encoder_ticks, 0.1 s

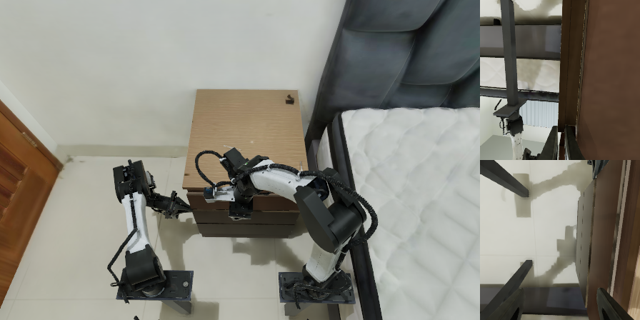R joints 41 98 60 -43 -11 -49, 227 5 525, -1 25 -97, 100 0 -1, 70. L joints 21 187 121 -83 59 -29, 325 199 285, -12 -96 -26, 99 -12 -4, 7. Camera -157 -20 1374, 56 1 -83, 2 -100 0
2509,3165,2733,1560,1924,1494,70,2282,4180,3419,1108,2714,1716,7

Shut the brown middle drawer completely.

2509,3165,2733,1560,1924,1494,70,2275,4194,3471,1128,2770,1675,0
